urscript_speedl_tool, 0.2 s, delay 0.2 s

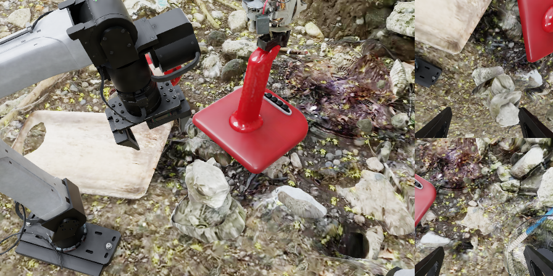R 419 486 440, 12 88 46, 96 1 -27, 95. L -84 549 437, 15 99 7, 92 -17 35, 79. Camera 779, 0 79 62, 100 0 0

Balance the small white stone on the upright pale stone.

speedl(in_tool([0.000, 0.000, 0.000, 0.00, 0.00, 0.00]), a=5) # right
rq_move(0) # right
speedl(in_tool([0.000, 0.000, -0.002, 0.00, 0.00, 0.00]), a=5) # left
rq_move(41) # left
